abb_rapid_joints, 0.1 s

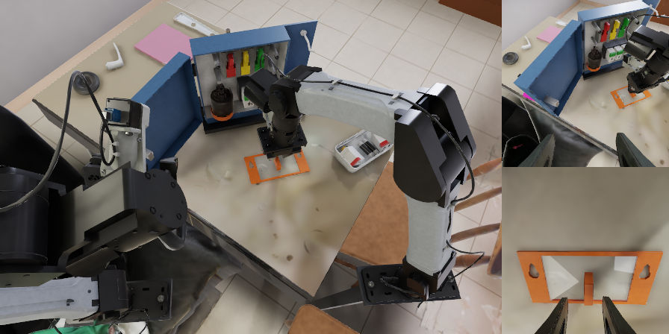R joints 40 120 94 -62 0 29, 310 -49 46, 2 2 -100, 19 -98 -2, 35. L joints -78 54 73 -80 -49 -54, 161 175 303, 81 -15 -57, -17 -98 1, 60. Camera -60 53 693, 46 -5 -88, -6 -100 2
T_ROB_R: MoveAbsJ [40.0,120.4,94.1,-62.4,-0.2,29.3], vmax, fine, tool0;
T_ROB_R: g_MoveTo 34.6;
T_ROB_L: MoveAbsJ [-77.8,54.0,72.9,-79.6,-49.3,-54.2], vmax, fine, tool0;
T_ROB_L: g_MoveTo 59.9;

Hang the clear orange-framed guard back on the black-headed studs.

T_ROB_R: MoveAbsJ [40.3,121.1,91.8,-61.0,0.1,29.5], vmax, fine, tool0;
T_ROB_R: g_MoveTo 33.7;
T_ROB_L: g_MoveTo 59.7;
